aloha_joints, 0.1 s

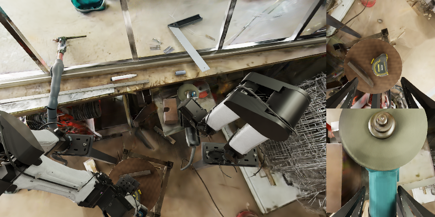R joints 51 95 11 17 18 38, 176 -180 53, 46 10 -88, 17 -99 -2, 69. L joints -125 106 40 -7 -2 -6, -176 56 67, -14 -26 -96, -88 48 0, 91. Camera -101 -67 823, 37 2 -93, 6 -100 0
[-2.180, 1.848, 0.696, -0.123, -0.031, -0.106, 0.97, 0.898, 1.661, 0.194, 0.292, 0.308, 0.670, 0.73]

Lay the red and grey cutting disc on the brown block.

[-2.180, 1.848, 0.696, -0.123, -0.031, -0.106, 0.97, 0.823, 1.421, 0.219, 0.033, 0.257, 0.522, 0.72]
